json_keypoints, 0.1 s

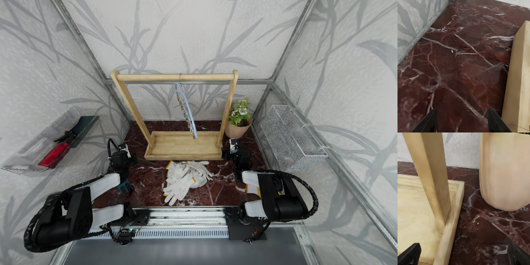R 378 -272 109, 91 13 -38, 16 -99 3, 92. L 331 384 83, 76 26 -59, 36 -93 5, 51. Camera -48 -58 798, 63 -1 -77, -1 -100 0
{"right": {"points": [268.7, -288.7, 154.8, 369.4, -217.0, 107.1, 387.2, -327.9, 110.5]}, "left": {"points": [240.1, 352.8, 154.4, 344.0, 351.1, 84.8, 318.7, 417.1, 81.5]}}

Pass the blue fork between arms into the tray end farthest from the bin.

{"left": {"points": [223.9, 375.9, 161.7, 312.7, 376.3, 73.7, 279.4, 437.8, 68.3]}}
